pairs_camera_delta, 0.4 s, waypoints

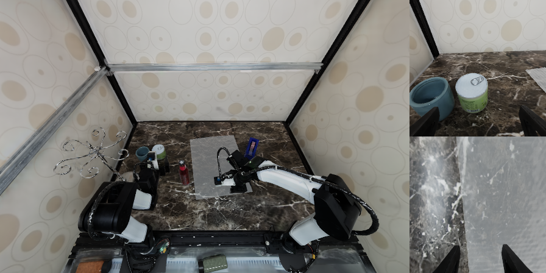R 131 253 748, -27 60 76, -8 -80 60, 50. L -256 120 798, -8 -63 77, 99 0 10, 95. Camera 796, 1 -64 -77

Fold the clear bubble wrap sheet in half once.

R: position x=+3 y=+11 z=-9 rotation rx=-3.5 ry=-0.6 rz=-3.2 grip=-1
